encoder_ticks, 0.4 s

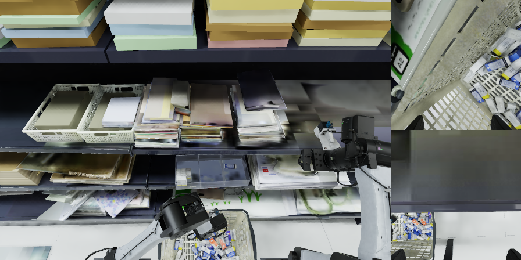R joints -14 76 97 -84 -6 -12, 272 -360 298, 46 0 -89, -2 -100 0, 95. L joints -64 145 65 -9 -26 -12, 214 33 -190, 40 17 -90, -70 -57 -42, 65. Camera -83 35 882, 65 0 -76, 0 -100 0
1891,2917,3149,1097,1982,1916,95,1315,3693,2785,1947,1753,1908,65

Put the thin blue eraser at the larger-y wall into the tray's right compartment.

1891,2917,3149,1097,1982,1916,95,1396,3936,2827,2015,1889,2356,64
